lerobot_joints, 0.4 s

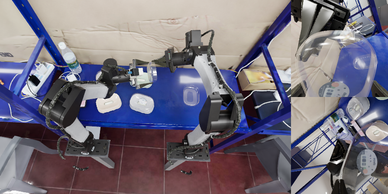R joints 6 90 81 -49 -65 69, 331 -60 275, 12 93 -36, -60 -22 -77, 3. L joints -24 93 40 51 53 31, 312 -39 215, 21 -98 -2, -85 -18 -50, 92. Camera -164 -28 848, 48 0 -88, 4 -100 2
{"right_j1.pos": 6.4, "right_j2.pos": 90.4, "right_j3.pos": 81.2, "right_j4.pos": -49.0, "right_j5.pos": -65.0, "right_j6.pos": 68.6, "right_grip.pos": 3, "left_j1.pos": -24.2, "left_j2.pos": 92.6, "left_j3.pos": 40.0, "left_j4.pos": 51.4, "left_j5.pos": 53.4, "left_j6.pos": 30.8, "left_grip.pos": 99}

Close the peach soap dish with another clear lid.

{"right_j1.pos": 6.4, "right_j2.pos": 90.4, "right_j3.pos": 81.2, "right_j4.pos": -49.0, "right_j5.pos": -65.0, "right_j6.pos": 68.6, "right_grip.pos": 0, "left_j1.pos": -24.3, "left_j2.pos": 90.8, "left_j3.pos": 39.7, "left_j4.pos": 50.1, "left_j5.pos": 52.6, "left_j6.pos": 30.6, "left_grip.pos": 100}
